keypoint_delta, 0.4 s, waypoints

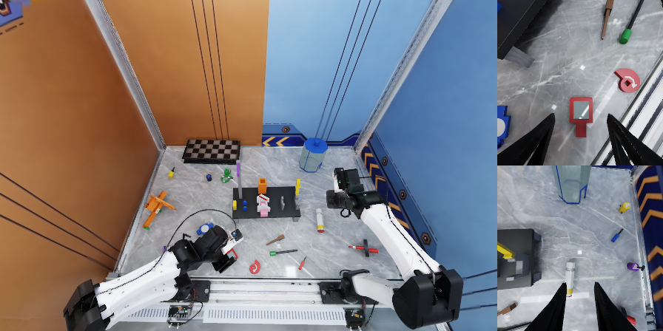R 341 726 431, 10 84 54, 99 -10 -4, 37. L -85 839 256, 43 86 28, 56 0 -83, 73. Camera 897, -1 77 64, 100 1 0

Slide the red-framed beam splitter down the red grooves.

R500500500505500499496501500 L513536508503500497497500504
